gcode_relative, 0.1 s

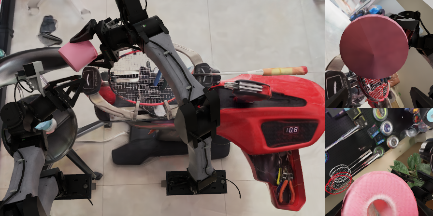R 364 129 1183, -18 91 -37, -46 -41 -79, 78. L 287 146 1156, 67 -74 2, -42 -36 83, 92. Camera -3 2 1932, 26 -12 -96, -3 -99 11

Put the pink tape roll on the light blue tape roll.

T1 G91 G1 X0.0 Y0.0 Z0.0 A0.0 B0.0 C0.0 S62.7
T2 G91 G1 X11.6 Y0.3 Z5.6 A0.2 B-0.2 C-0.1 S92.0
